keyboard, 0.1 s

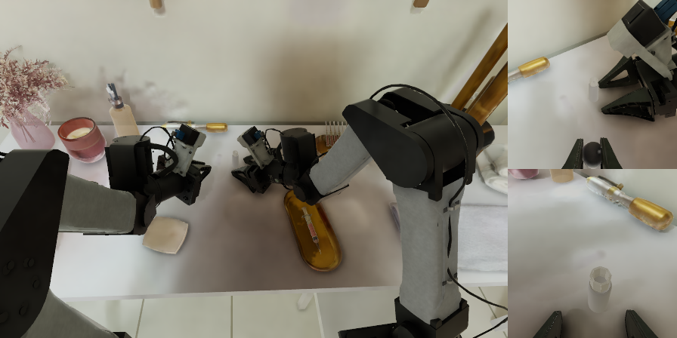R -11 546 476, -76 43 49, 54 1 84, 53. L -93 474 406, 54 42 73, 80 -1 -59, 15. Camera 558, 3 76 65, 100 -4 0

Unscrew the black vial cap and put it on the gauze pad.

R> d2 r3 s1 l1 L> a5 s9 x15
